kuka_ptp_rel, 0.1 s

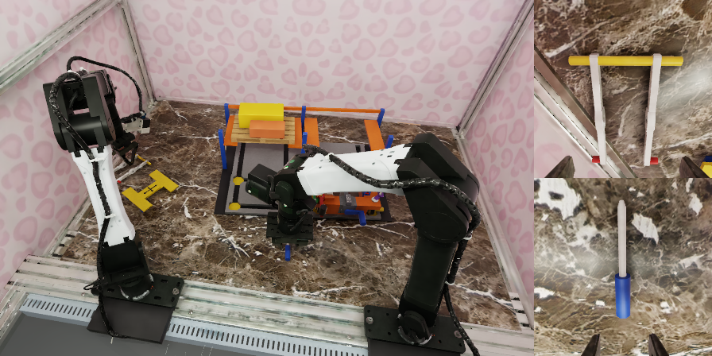R joints 64 101 68 -55 1 60, 136 -25 58, 1 0 -100, 8 -100 0, 33. L joints 29 123 102 -68 -2 56, 362 504 60, -5 3 -100, -46 -89 0, 74. Camera -278 -32 746, 67 10 -74, 15 -99 0

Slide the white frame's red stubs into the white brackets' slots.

R: GRIP(34.6)
L: PTP_REL {A1 0.01, A2 0.18, A3 -0.91, A4 1.15, A5 0.00, A6 0.00}
L: GRIP(74.4)
